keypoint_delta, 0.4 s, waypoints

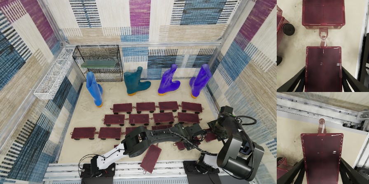R 497 816 308, 23 97 6, 23 1 -97, 75. L 327 838 268, 49 87 12, 23 0 -97, 75. Camera 879, -1 78 63, 100 2 0

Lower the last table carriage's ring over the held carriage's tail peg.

R502508504496504483490501504 L501500499498500509498500495
